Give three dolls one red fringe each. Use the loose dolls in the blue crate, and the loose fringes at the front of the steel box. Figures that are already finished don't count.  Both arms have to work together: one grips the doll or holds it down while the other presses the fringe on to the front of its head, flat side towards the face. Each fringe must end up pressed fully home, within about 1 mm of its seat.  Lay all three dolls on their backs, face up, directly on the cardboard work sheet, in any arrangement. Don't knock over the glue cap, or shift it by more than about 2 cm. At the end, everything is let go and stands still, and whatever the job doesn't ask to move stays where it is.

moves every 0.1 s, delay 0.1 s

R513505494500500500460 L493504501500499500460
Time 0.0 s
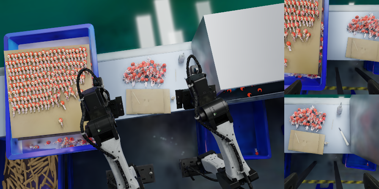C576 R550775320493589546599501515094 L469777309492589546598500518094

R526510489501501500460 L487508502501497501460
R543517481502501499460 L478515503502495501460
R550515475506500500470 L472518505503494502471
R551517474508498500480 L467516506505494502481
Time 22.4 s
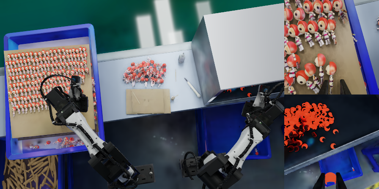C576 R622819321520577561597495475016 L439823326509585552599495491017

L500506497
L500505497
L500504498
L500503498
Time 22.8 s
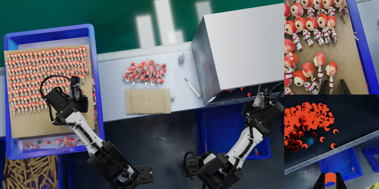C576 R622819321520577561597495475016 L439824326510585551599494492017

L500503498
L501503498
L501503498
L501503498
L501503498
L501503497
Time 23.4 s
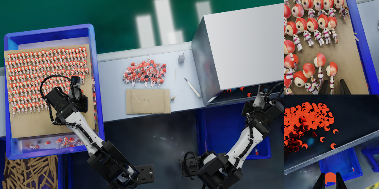C576 R622819321520577561597495475016 L439824326510585552599494492017

L501503497
L501503497
L501503497
L501503497
L501502497498500499483
L501502497498500499483
L501501498
L501501498
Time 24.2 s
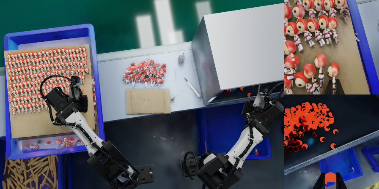C576 R622819321520577561597495475016 L438824327509585552599494491004

L501501498
L501501498
L501501498
hold
L499496499
L499491499
L498480500
L497469501
L495470504502500502497
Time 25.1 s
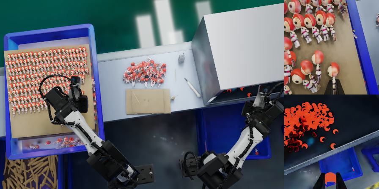C576 R622819321520577561597495475016 L439824325512587548599491492005

L495475506504500504497
L495484506505500503497
L495486507505500504497
L494485509506500504497
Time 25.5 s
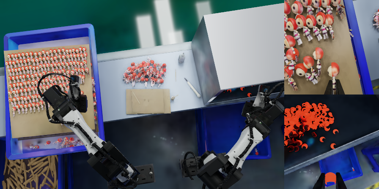C576 R622819321520577561597495475016 L440821324513588546599490492005

L494485509506500504497
L494485509506500504497
L495486508506500504497
L496488507505500503497
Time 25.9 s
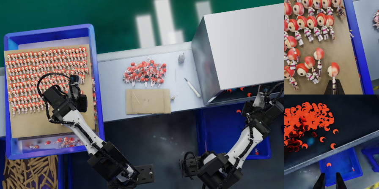C576 R622819321520577561597495475016 L439820324512588547599490492005

L497490505504500502497
L498490505504500502497
L499492504504500502497
L500494502
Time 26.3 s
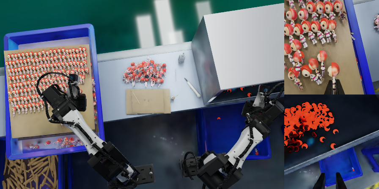C576 R622819321520577561597495475016 L438818326510587549599493492005

L501497501
L502501500
L502503499
L502504499
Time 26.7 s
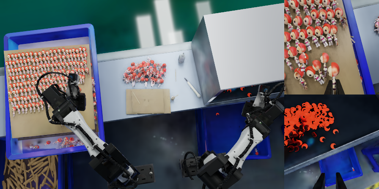C576 R622819321520577561597495475016 L438816326509586551600495492005

L502504498
L502504498
L502504498
L501504498
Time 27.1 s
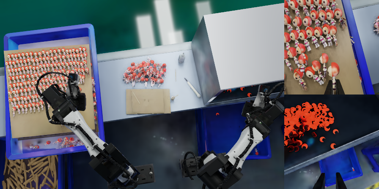C576 R622819321520577561597495475016 L438816326509585551599494492005

L501503499
L500502499
L500502499
R504513507498496502514
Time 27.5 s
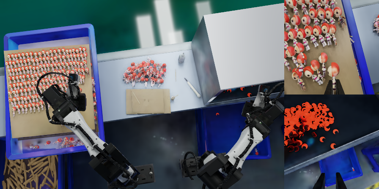C576 R622819321520577561597495475016 L438817326510586551599494492005

R508527514496492503510
R515538528495487504500
R523534542498482501500
R529523551503480498500
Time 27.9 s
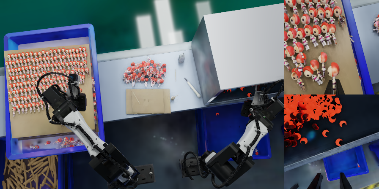C576 R624834325506585553599503484026 L438817326510586551599494492005

R529518554506479496500
R524516548506480497500
R520517542505481498500
R511517535501485498500
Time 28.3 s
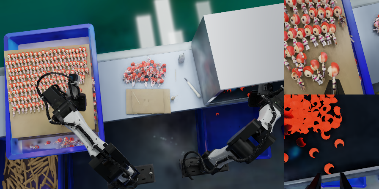C576 R633843339496584554600504502026 L438817326510586551599494492005

R503516529499489498500
R496514522497492498500
R495513517496495499500
R499509509496498499500
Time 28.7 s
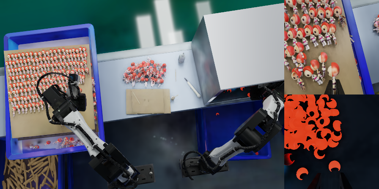C576 R634847346491584554599503511026 L438817326510586551599494492005

R501507503496500499500
R501505499496500499500
R501504499497500499500
R500504499497500500500
